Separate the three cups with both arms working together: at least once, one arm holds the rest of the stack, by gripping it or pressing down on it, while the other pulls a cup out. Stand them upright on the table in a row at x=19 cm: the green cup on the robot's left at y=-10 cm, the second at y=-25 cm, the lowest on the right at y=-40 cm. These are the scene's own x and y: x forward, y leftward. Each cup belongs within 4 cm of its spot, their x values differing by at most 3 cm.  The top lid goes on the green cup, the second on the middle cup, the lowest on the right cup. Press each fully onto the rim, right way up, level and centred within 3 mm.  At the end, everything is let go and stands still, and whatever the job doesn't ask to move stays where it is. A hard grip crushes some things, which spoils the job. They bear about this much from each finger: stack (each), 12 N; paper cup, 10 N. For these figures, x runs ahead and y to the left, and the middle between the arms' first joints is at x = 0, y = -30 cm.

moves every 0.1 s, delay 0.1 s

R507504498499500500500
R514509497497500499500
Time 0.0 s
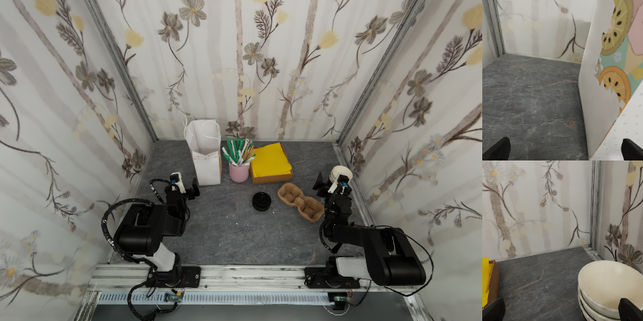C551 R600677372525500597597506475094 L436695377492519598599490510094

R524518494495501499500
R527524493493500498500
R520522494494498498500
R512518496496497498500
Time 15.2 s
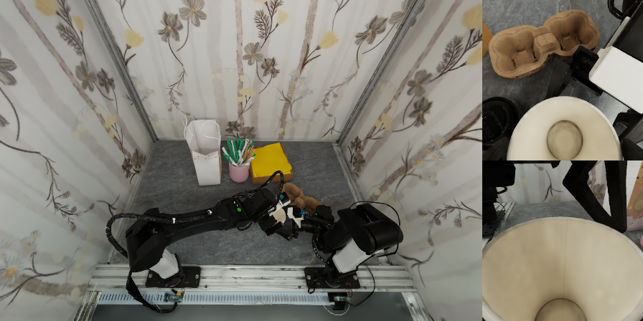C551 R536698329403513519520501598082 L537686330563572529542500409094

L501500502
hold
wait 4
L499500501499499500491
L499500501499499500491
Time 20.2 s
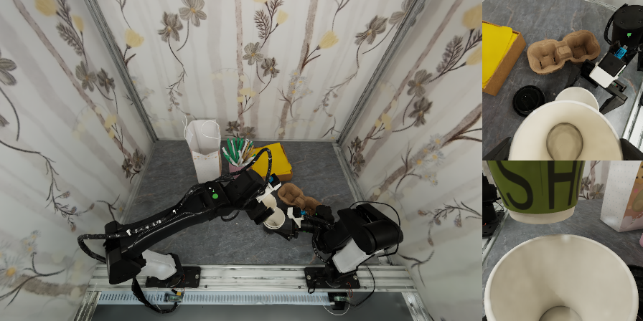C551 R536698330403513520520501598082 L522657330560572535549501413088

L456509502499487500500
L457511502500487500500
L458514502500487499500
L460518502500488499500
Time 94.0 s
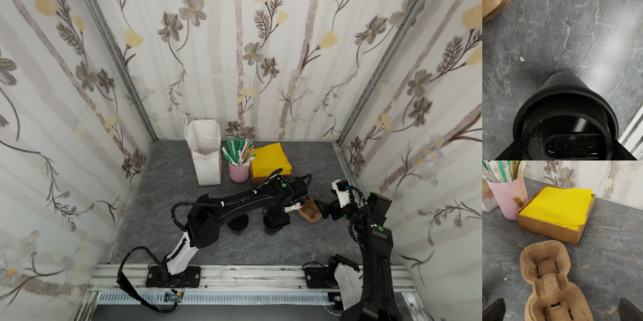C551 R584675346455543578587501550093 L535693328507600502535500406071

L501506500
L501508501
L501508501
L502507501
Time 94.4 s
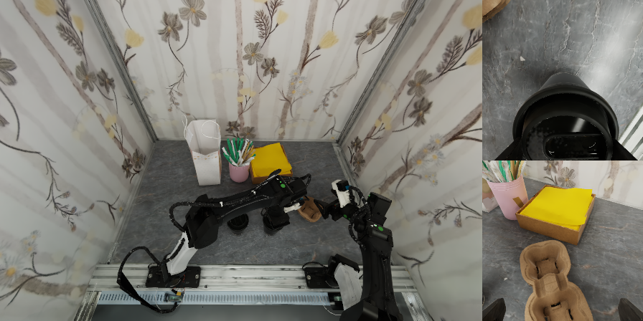C551 R584675346455543578587501550093 L535693328508600503535500406071

L502507501
L502507501
L502507501
L502507501
L502507501
L502507501
L502504501
L502501501
L502501501500500500512
L502501501500500500512
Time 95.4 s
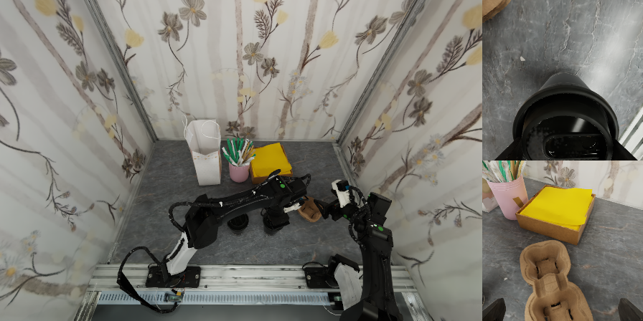C551 R584675346455543578587501550093 L535693328508600503535500406073

L501502501500500500509
L500502502
L500501502
L500501502
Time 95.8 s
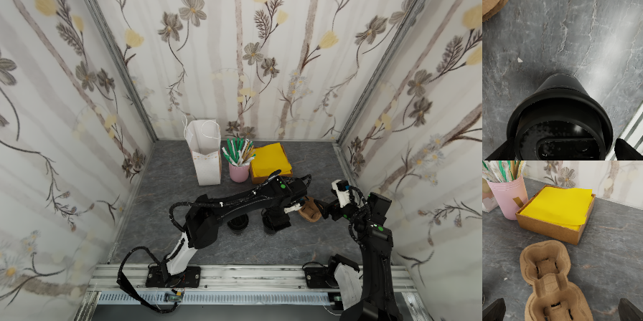C551 R584675346455543578587501550093 L536693328509600502535499406083

L500491502
L500483501
L499468500501500497500
L496456498502500494500
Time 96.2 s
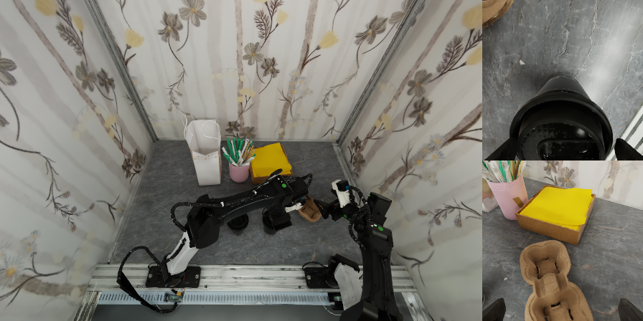C551 R584675346455543578587501550093 L537692328509600503535500406083

L492451496504500489500
L489446495505501485500
L489446495506501484500
L493451496506501483500
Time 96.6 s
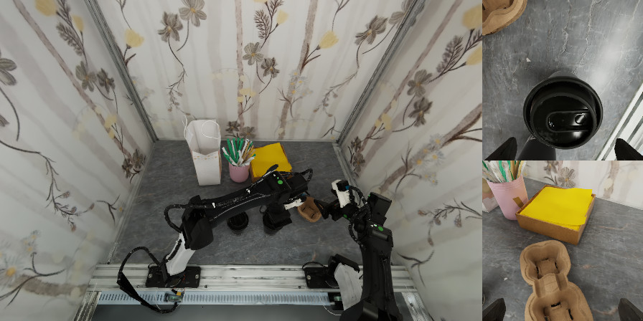C551 R584675346455543578587501550093 L535682328515599506535500406083

L498468499504501488500
L499483500502501492500
L501488501501501495500
L500489500501501495500
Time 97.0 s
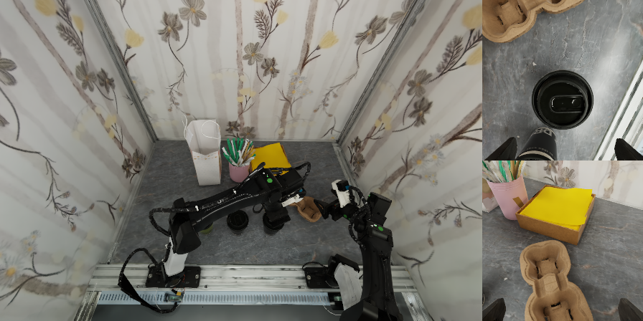C551 R584675346455543578587501550093 L534675327523597509535501406083

L500488500501501495500
L500488500501501495500
L499488500501501496500
L499489500501501497500
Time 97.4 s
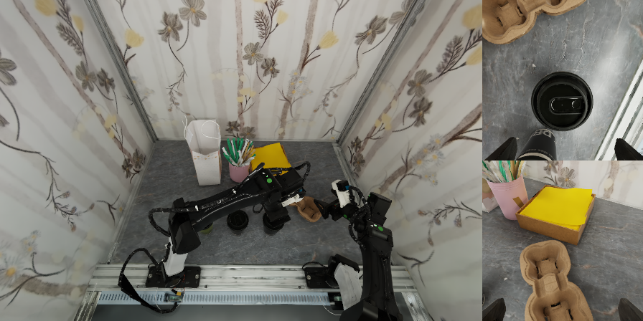C551 R584675346455543578587501550093 L534674327525596509535500406083

L499493500
L500497500
hold
hold
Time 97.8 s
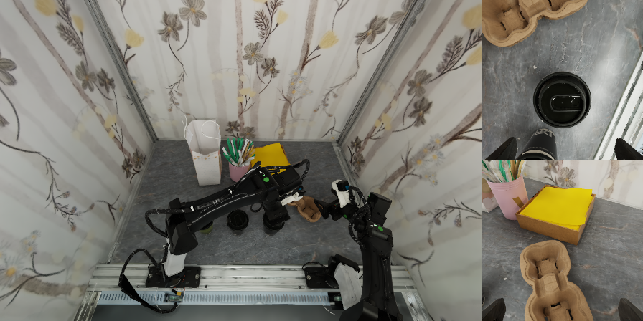C551 R584675346455543578587501550093 L534672327527596510534500406083

hold
hold
hold
hold
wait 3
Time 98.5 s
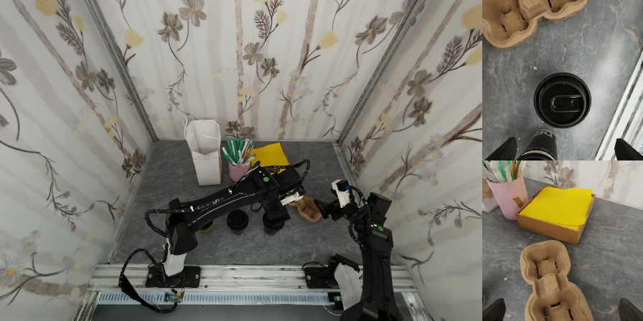C551 R584675346455543578587501550093 L534672327527596510534500406083

hold
L499502500
hold
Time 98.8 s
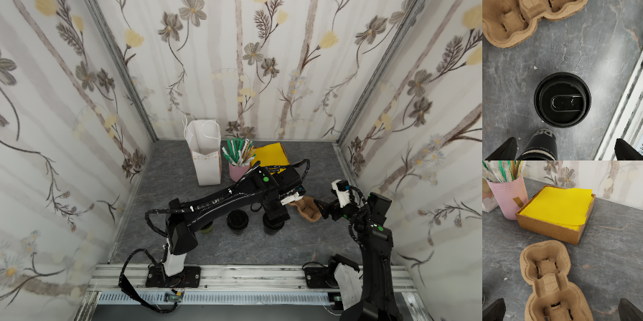C551 R584675346455543578587501550093 L534672327527596510534500406083

done
